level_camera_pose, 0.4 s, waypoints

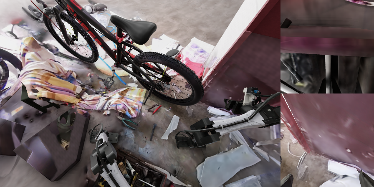R 535 607 312, 8 56 83, 100 -1 -9, 92. L 14 834 -151, 8 100 3, -42 6 -90, 6. Camera 916, 0 86 51, 100 0 0
R634652328508556583600499491092 L504709212508600503458506410006

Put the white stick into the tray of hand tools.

L503710212510599503458507410000
